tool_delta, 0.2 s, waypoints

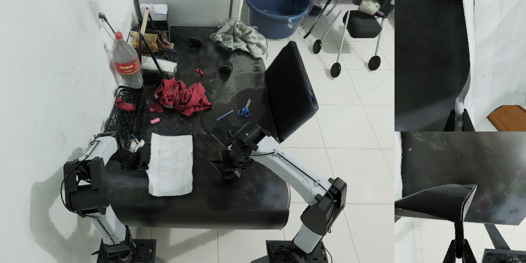R 121 769 343, 0 99 13, 100 -1 7, 9. L -232 917 403, 47 88 0, 88 -47 -2, 9. Camera 976, -1 84 54, 100 1 0

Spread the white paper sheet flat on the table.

R500500500500500500491 L500497511496499499491
